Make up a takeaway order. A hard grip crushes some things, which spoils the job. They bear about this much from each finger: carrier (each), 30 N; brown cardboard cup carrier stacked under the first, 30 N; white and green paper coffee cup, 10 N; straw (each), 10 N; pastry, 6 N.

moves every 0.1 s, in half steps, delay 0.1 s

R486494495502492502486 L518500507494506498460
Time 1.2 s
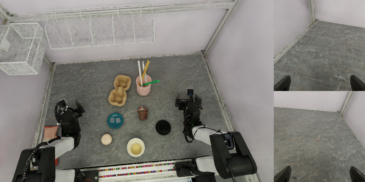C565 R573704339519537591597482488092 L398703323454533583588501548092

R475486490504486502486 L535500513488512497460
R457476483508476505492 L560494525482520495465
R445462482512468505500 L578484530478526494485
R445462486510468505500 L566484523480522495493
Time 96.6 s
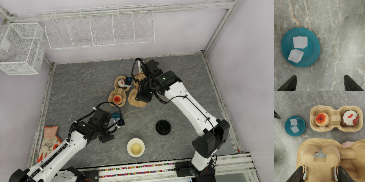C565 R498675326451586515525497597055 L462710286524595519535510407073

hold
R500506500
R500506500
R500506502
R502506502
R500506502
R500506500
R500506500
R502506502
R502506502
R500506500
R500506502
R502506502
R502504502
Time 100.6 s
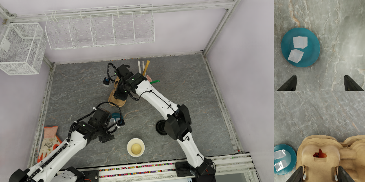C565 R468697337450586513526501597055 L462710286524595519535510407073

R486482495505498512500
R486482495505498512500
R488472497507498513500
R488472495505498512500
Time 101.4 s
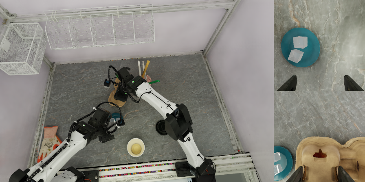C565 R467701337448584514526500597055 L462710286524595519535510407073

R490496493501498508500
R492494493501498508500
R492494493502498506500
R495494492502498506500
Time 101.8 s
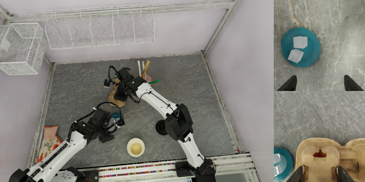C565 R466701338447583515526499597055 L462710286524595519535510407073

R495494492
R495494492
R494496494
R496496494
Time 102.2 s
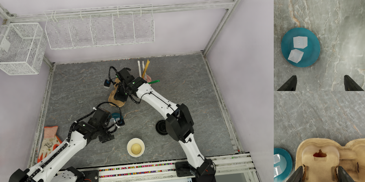C565 R466701337446583515525499597055 L462710286524595519535510407073

R496496494
R498496494
R498496494
R498496494
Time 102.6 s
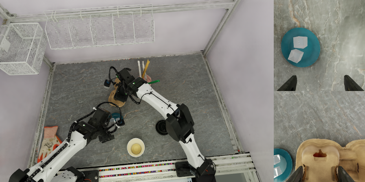C565 R466701337445582515525499597055 L462710286524595519535510407073

R498496494
R498496494
R498496494
R500496496
R500496496
R500496496
hold
R504496500
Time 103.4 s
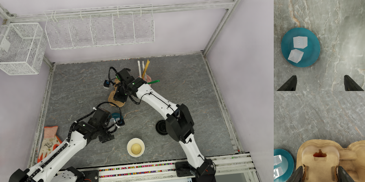C565 R465701337444582514525500597055 L462710286524595519535510407073

R504498502
R504498502
R504496500
R504498502
hold
R502498504
R500498504
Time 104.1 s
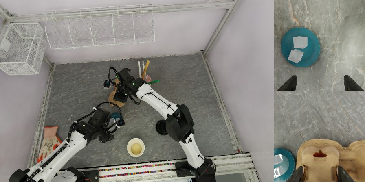C565 R466701336445582514525500597055 L462710286524595519535510407073

R500498504500502500516
R502498504500502500516
R500498504502502500510
R498496506
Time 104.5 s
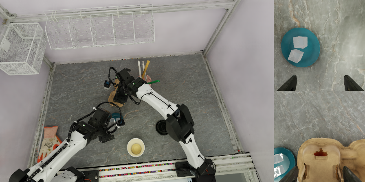C565 R466701336445583513525501597069 L462710286524595519535510407073

R498496506
R498496506
R498496506
R498496506
R506480506
R516464507
R522446504
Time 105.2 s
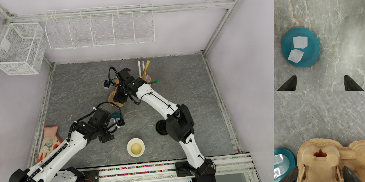C565 R466700336445582514525500597070 L462710286524595519535510407073

R524432502
R525438518504500502500 L509500519496502504467
R528452534504502504500 L517500535491504509467
R541474545504502506500 L528496560485506515482
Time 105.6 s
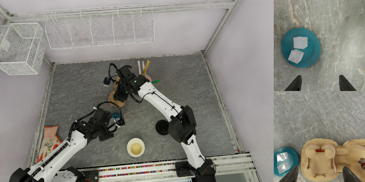C565 R468692337444581516526499597070 L462710287524595518535509407049

R551492548502502506500 L531494568481508519500
R538498533 L517496543485506517500
R543480511503498508500 L504506522485506517500
R549462494503496510500 L496514506483506519500
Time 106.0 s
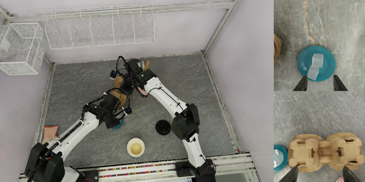C565 R475690345443580520531498595070 L469709300520597512533505406040

R545454487503494510500 L497514510485506517500
R543438487507494515500 L496512506489506513500
R551442486505496512500 L489508491491504511500
R558452476501496510500 L487502487493504510500
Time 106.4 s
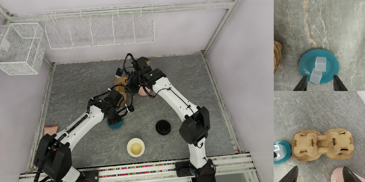C565 R484681342439576522531497595070 L470711302516599506531501405040

R556450476501496510500 L491502491495502508500
R552456474501496508500 L492502493497502508500
R544466473500496506500 L492504493497502508500
R536480475498496504500 L492504495498502506500
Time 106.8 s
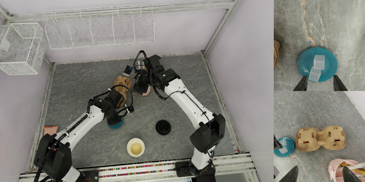C565 R492671340436573526533495594070 L469711301514599505530500405040

R530492480496496504500 L494504498
R527500486494496502500 L496502500
R525502490494496502500
R521502492494496502500
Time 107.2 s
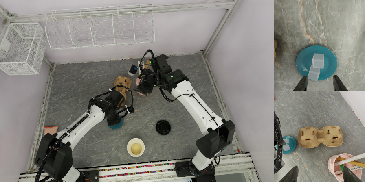C565 R497667338435571527533495594070 L469711301512599504529500404040

R519502489494494502500
R517502489496494502500
R517504489496496502500
R517504489496496502500
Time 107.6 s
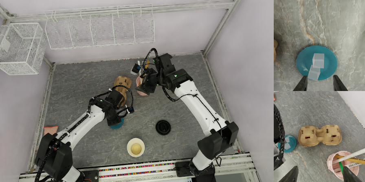C565 R500665337434570527533495594070 L469711301512599504529500404040

R513506491494496502500
R508508495494496500500
R504512494494496500500
R502512494494496500500
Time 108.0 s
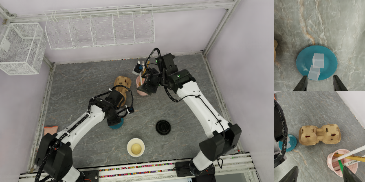C565 R501664337434569528534495594070 L469711301512599504529500404040

R502512496496496500500
R502512496496496500500
R502512496496496500500
R502512498
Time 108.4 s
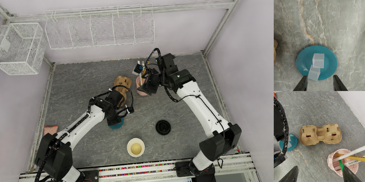C565 R502664336433569527533495594070 L469711301512599504529500404040

R500510498
R498510500
R498510502
R498510502
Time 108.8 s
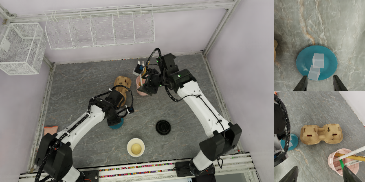C565 R502664336433570525532496595070 L469711301512599504529500404040

R498510502
R498510502
R498508502
R498506502
R498506502
R498504502
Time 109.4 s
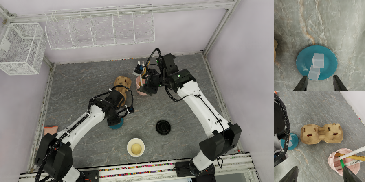C565 R502665336433570525532496595070 L469711301512599504529500404040

hold
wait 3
L500504502498502502500
L498506504498504504500
L498510506498506506500
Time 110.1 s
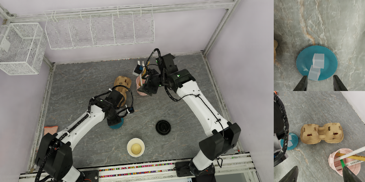C565 R502665336433570525532497595070 L469711301512599504529500404040

L494512504495506510500
L492516499495506508500
L492522497497504508500
L490526495498502506500
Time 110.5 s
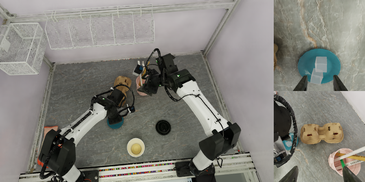C565 R502665336433570525532497595070 L469713303510599502527499404040

L492532495
L490538493
L491538491
L490532493
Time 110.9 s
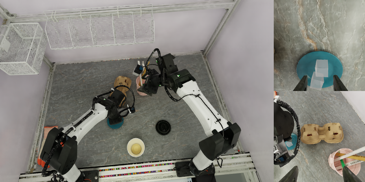C565 R502665336433570525532497595070 L469716303510599502527499404040

L492528495
L492524495
L490522493
L491518491
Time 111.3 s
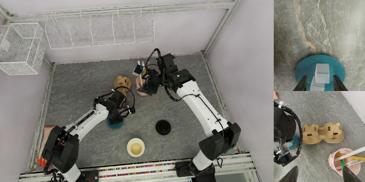C565 R502665336433570525532497595070 L470719303510599502527499404040

L489516491
L489514491
L489514489498500506500
L489514489498502506495
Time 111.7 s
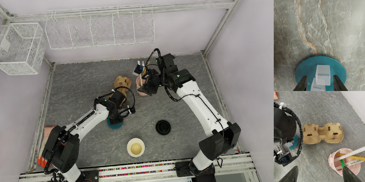C565 R502665336433570525532497595070 L470719304511599503527500404040

L489514489498500506495
L491510491498500504492
L494506496498500504492
L498502498500500502492
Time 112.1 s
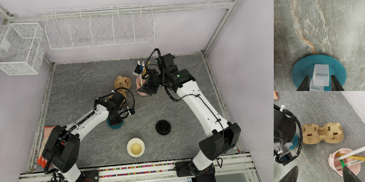C565 R502665336433570525532497595070 L468721302509600502527499404031

L500500498500500500492
L500498498500500500492
L500498498500500500492
L500498500500500500492
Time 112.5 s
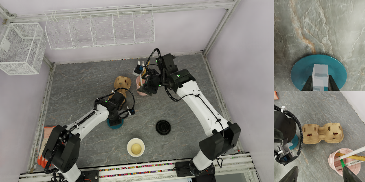C565 R502665336433570525532497595070 L468721302508600502526499404022

L500498500500500500495
L500498498500500500506
L500478498
L500458498
